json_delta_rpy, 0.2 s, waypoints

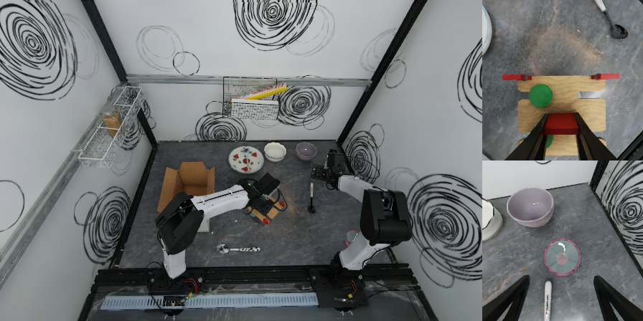R 440 -353 100, 68 -19 -71, -26 -96 1, 90. L 267 -40 101, 32 -32 -89, -71 -70 0, 36. Camera -138 82 884, 64 -3 -77, -2 -100 2

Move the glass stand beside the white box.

{"right": {"position": {"x": 0.1, "y": 0.1, "z": 0.1}, "grip": 1.00}, "left": {"grip": 0.31}}
